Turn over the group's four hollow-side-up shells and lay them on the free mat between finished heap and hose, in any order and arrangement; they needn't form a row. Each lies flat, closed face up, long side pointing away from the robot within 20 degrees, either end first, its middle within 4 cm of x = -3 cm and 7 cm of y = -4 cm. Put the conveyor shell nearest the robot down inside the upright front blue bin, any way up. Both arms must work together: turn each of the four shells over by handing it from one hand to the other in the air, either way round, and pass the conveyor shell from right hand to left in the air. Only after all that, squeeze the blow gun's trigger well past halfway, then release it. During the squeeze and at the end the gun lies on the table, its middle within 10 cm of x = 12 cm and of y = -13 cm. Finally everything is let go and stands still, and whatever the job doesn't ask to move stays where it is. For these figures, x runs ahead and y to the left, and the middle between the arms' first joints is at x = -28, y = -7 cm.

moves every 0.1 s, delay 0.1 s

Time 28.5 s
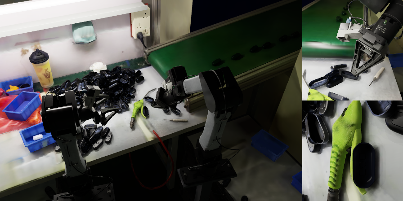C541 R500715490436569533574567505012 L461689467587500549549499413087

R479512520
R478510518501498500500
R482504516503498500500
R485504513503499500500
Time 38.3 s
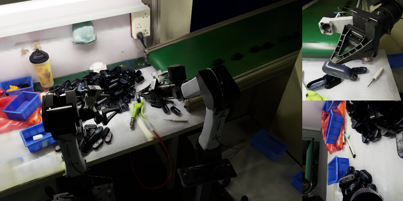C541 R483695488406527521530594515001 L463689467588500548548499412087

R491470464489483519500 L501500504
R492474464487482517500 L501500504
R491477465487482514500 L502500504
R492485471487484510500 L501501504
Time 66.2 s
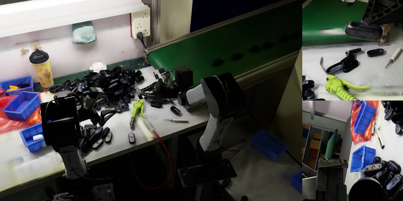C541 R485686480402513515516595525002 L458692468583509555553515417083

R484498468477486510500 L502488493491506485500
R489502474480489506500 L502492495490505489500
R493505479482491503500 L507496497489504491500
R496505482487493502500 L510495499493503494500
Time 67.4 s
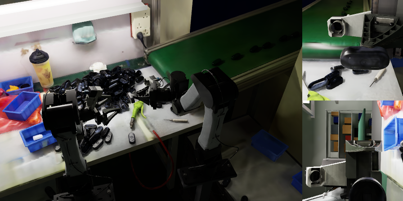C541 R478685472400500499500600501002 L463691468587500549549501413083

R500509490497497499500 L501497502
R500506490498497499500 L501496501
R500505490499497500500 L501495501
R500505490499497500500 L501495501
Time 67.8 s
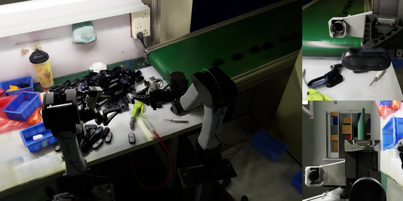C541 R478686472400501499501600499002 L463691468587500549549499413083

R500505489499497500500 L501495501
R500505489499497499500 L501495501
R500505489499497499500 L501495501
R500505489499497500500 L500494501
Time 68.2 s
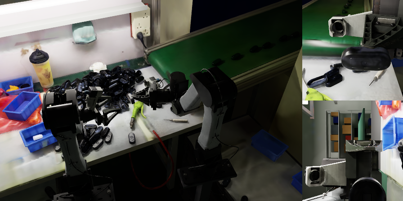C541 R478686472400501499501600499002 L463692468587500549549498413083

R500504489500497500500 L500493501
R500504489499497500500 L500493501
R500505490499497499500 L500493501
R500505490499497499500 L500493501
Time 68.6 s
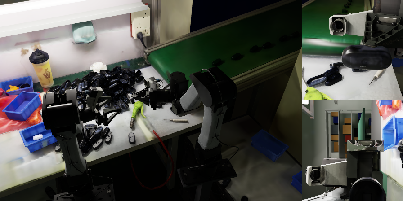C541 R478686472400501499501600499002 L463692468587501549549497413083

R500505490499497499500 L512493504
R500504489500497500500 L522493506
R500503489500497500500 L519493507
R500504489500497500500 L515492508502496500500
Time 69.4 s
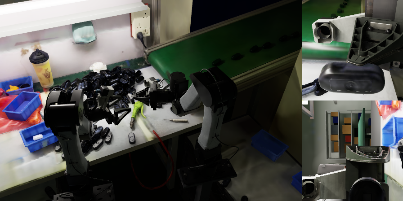C541 R478686472400501499501600499002 L474692469587502548548497413083

R500505490499497499500 L507491505503497500500
R500504490499497500500 L507491504503498500500
R500503489500497500500 L506491504503498500500
R500504489500497500500 L505491503503498500500
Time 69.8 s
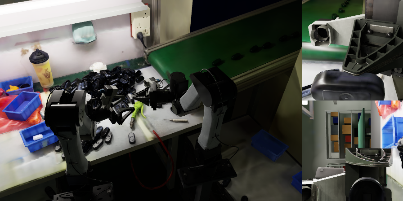C541 R478686472400501499501600498002 L477693470587502550550497413083

R500504489500497500500 L505491503503498499500
R500504490500497499500 L503491503503499499500
R500505489499497499500 L501491502
R500504489500497500500 L500493502
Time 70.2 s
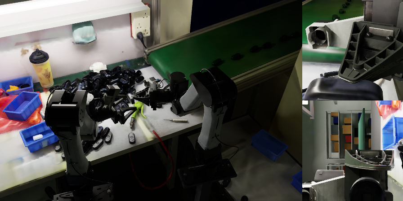C541 R478686472400501499501600498002 L478692471586502551551497414083

R500502490501497500500 L500493502
R500503489500497500500 L500493501
R500504489500497500500 L500493501
R500504489500497500500 L500493501
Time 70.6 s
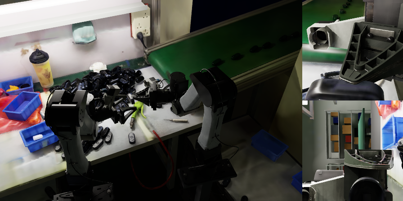C541 R478686472400501499501600498002 L478692471586501551551497414083

R500504490500497500500 L500493501
R500504490500497500500 L500493501
R500504490500497499500 L500494501
R500505489499497499500 L500494501
R500504489500497500500 L500495501
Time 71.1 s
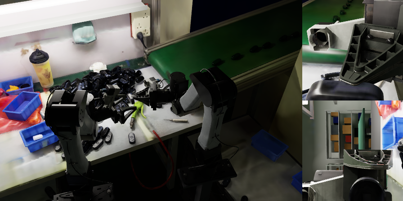C541 R478686472400501499501600497002 L478692471586501551551498414083

R500502489501497500500 L500495501
R500503490501497500500 L500495501
R500503490500497500500 L500495501
R500503489500497500500 L500495501
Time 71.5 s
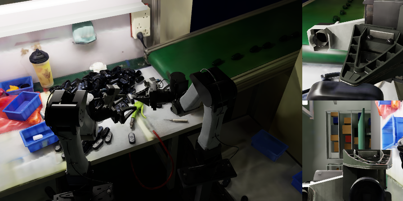C541 R478686472400501499501600498002 L478692471586501551551497414083

R500504489500497500500 L500495501
R500503489500497500500 L500496501
R500504490500497500500 L500497501
R500504489500497500500 L500497501
R500504489500497500500 L500497501
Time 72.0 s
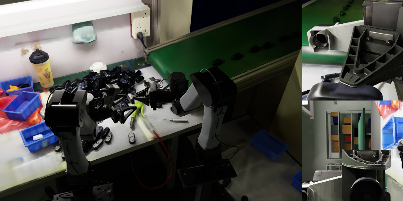C541 R478686472400501499501600499002 L478691471586501551551498414083

R500504489499497499500 L500497501
R500505490499497499500 L500497501
R500504490500497500500 L500497502
R500503489501497500500 L500498502
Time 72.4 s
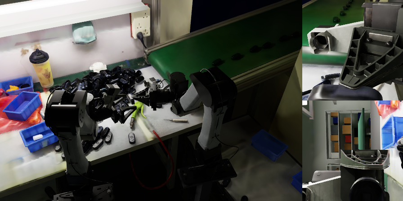C541 R478686472400501499501600498002 L478691471586500551551498414083

R500503489500497500500 L500498502
R500504490500497500500 L500498501
R500504490500497500500 L500498501
R500504489500497500500 L500498502
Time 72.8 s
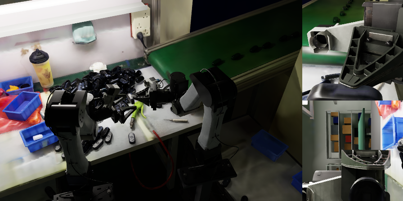C541 R478686472400501499501600499002 L478691471586500551551498414083

R500504490499497499500 L500498502
R500504489499497499500 L500498501
R500508484499495499500 L500498502
R500509480499494499500 L500498502
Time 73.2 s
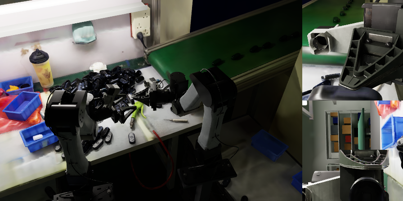C541 R478687472400501499501600497002 L478691471586500551551498414083

R501511477498493499500 L500498502
R501508480499494499500 L500498501
R500506484499495500500 L500498502
R500504486500496500500 L500498502
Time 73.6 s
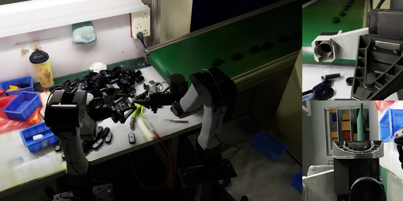C541 R478688469400502496502600496002 L478691471586500551551498414083

R500504487500496500500 L500498502
R501505488499496499500 L500498502
R500500495501499500500 L500498502
R500495502503501501500 L500498501
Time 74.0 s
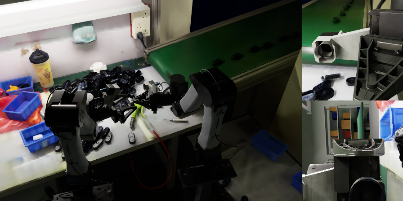C541 R478689469400502496502600495002 L478691471586500551551498414083

R500494502503501501500
R500494501503500501500
R500494501503500501500
R500494501504500501500
R500494500503500501500
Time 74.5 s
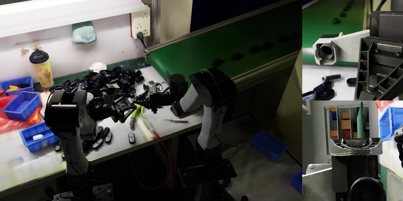C541 R478689469400502496502600495002 L478691471586500551551499414083

R500494500504500502500
R500494500504500502500
R500494500503500501500
R500496500
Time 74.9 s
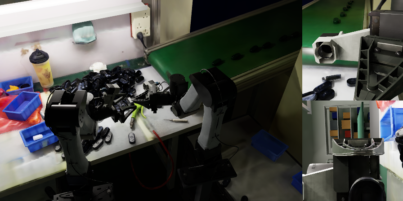C541 R478688469400502496502600496002 L478691471586500551551499414083

R500496500
R500494500504500501500
R500494500504500501500
R500494501504500502500
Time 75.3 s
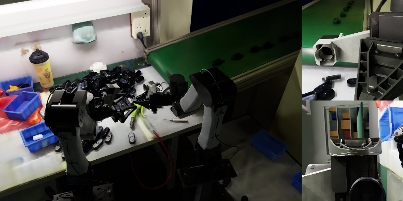C541 R478689469400502496503600495002 L478690471586500551551499414083

R500493501504500502500
R500494500504500501500
R500495500
R500495500503500501500
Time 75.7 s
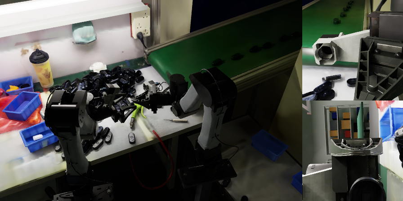C541 R478689469400503496503600495001 L478690471586500551551499414083

R500493500504500502500
R500493500504500502500
R500494500504500502500
R500494500503500501500
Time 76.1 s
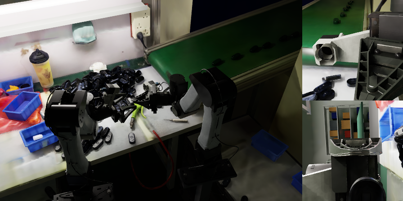C541 R478688469400502496502600496001 L478690471586500551551499414083

R500495500
R500495500
R500494500503500501500
R500494500503500501500
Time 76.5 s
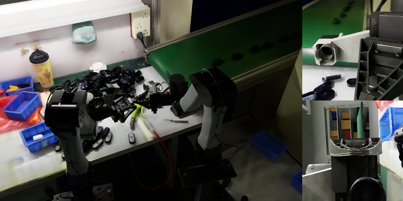C541 R478689469400502496502600495001 L478690471586500551551499414083

R498486505506500503500
R496477510509500504500
R496479508508500504500
R498487503506500503500
R501497498502500501500
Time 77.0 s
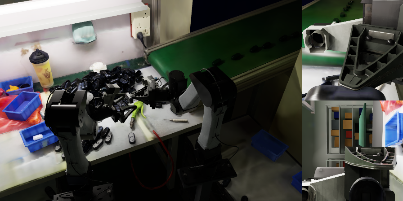C541 R477684471400500496500600501001 L478690471586500551551499414083

R501502498500500500500
R502505497499500499500
R502507495498500499500
R502510494497500498500
R503511494496500498500
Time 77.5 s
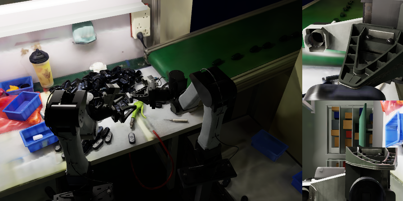C541 R477684471400500496500600500001 L478690471586500551551499414083

R503511494496500498500
R503509494
R503508494
R503508495
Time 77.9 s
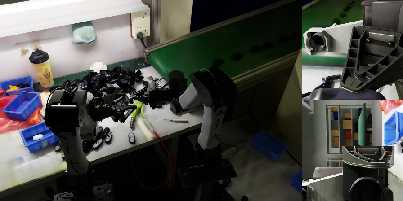C541 R477685471400501496501600499001 L478690471586500551551499414083

R502507495
R502507495
R502507495
R502507495
R502507495
R502507495
R502505496
R501503497
hold
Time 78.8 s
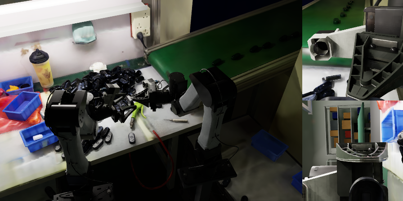C541 R477687470400502496502600497001 L478690471586500551551499414083

hold
hold
L500500500500500500495
L500500500500500500495
L500500500500500500492
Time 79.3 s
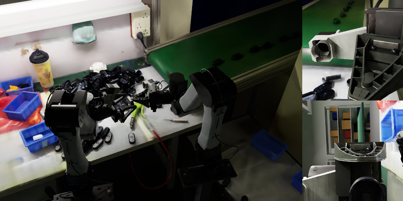C541 R478687470400502496502600496001 L478690471586500551551499414080

L500500500500500500492
L500500500500500500492
L500500500500500500492
L500500500500500500492
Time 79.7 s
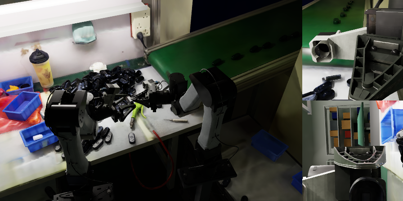C541 R478687470400502496502600496001 L478690471586500551551499414068

L500500500500500500492
L500500500500500500492
L500500500500500500492
L500500500500500500492
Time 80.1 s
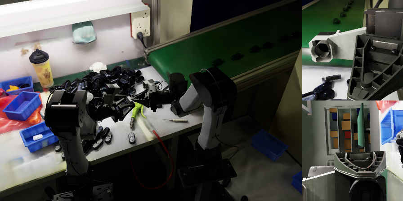C541 R478687470400502496502600496001 L478690471586500551551499414057

L500500500500500500492
L500500500500500500495
L500500500500500500495
R500499499501499500517 L500501500500500500506
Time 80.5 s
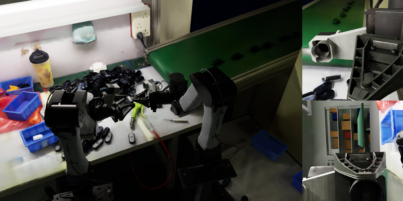C541 R478687470400502496502600496001 L478690471586500551551499414056

R500499499501500500517
R500499499501499500509
hold
hold
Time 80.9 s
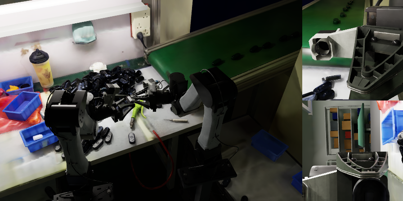C541 R478687470400502496502600497017 L478690471586500551551499414056

hold
R513501501 L496501498499499502500
R527501502 L492501495498499503500
R533502502502501498500 L492499494498499507500
R531503501504502495500 L491499495499499509500
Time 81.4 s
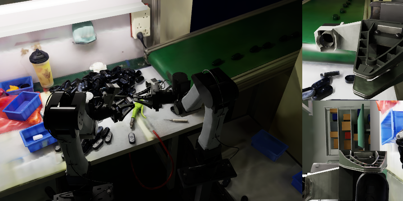C541 R482687471400502498502600497017 L477691470586504551552495415056

R524502499509502493500 L492496496501500512500
R519499501516503492500 L492494498503500513500
R517496505522504491500 L492494499504500515500
R517491512526505489500 L491495500505500516500
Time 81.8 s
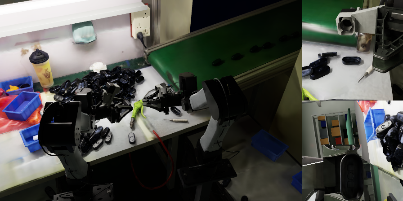C541 R490692468401514500514599490017 L476693468584519550552490415056

R518491517529506487500 L490498502504500518500
R519493520531506484500 L490499503504500520500
R520495521530506482500 L490501504503501521500
R521496522529506480500 L491501505503502522500
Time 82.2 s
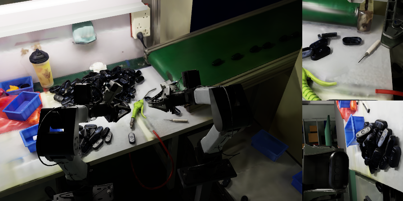C541 R496693468404529507529596503017 L474694466580536547553492416056

R521497522528505479500 L492503504503503522500
R521498521526505478500 L493505505502504522500
R521500521523504477500 L495508504500505522500
R522500521521504477500 L495511504498505522500
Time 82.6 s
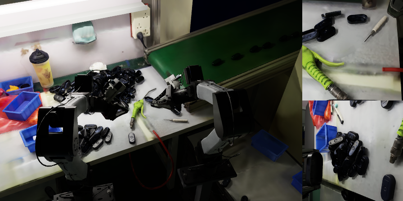C541 R501694471413546518549585520017 L471694466572554544553500415056

R523500521519504476500 L495513503496505521500
R523500520518504476500 L494514503496505521500
R522500519518503475500 L495513504495506521500
R522500518516502475500 L495513503495506521500
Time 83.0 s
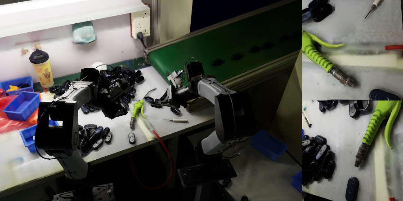C541 R509697474429564529570564531017 L470697466559572535547505412056

R521500516515501475500 L495513503495506521500
R521500517515500475500 L494513502494507520500
R521499516514500474500 L494513502494507520500
R521499516513499474500 L495513502494508520500
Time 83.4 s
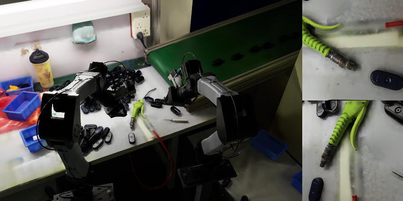C541 R514699476444574536582544537017 L470699466547584527541506409056

R521499516512499474500 L496513501493508520500
R521500516511499473500 L495513502493508520500
R521501516510499473500 L495514502493509520500
R521502516509498473500 L494513501492509519500
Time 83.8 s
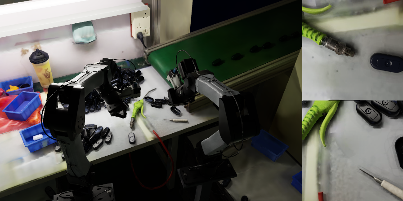C541 R519701478462583542588518543017 L470702466531593517533506406056

R521504516508498473500 L495513501492510519500
R521504516507497473500 L495513501492510519500
R519507518506498475500 L496512501492510518500
R517509519506498479500 L495511500493509516500
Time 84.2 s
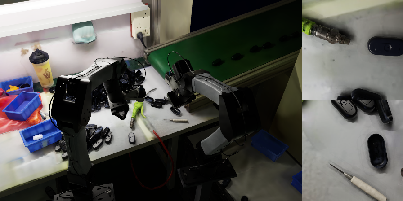C541 R524704480482587546587493548017 L469704466515599506523503403056

R515509519505499484500 L495510501494507513500
R511506513503500489500 L496508500496505509500
R507510509500500493500 L497510500497504506500
R504511508500501496500 L498511498497503504500
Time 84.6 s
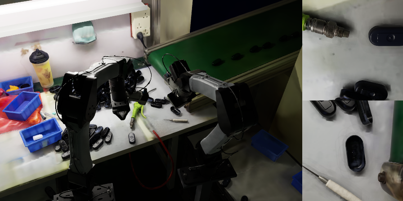C541 R527706485493586550584478550017 L469706467503600503517502401056

R502513507499501497500 L499513497496503503500
R503515505498502497500 L499514496496502503500
R503516505498502497500 L499516496495502503500
R502515505498502498500 L499517495495502503500
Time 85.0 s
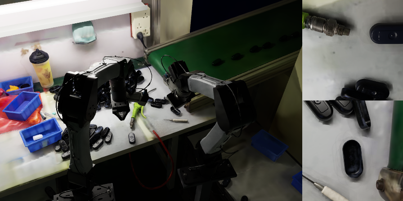C541 R527708486494586551584477550017 L469706467502600503516502401056

R502515504498502498500 L499518495495502503500
R503512503 L499516494496502502500
R503510501498502498500 L499515493495502502500
R503507501 L498515491494502502500
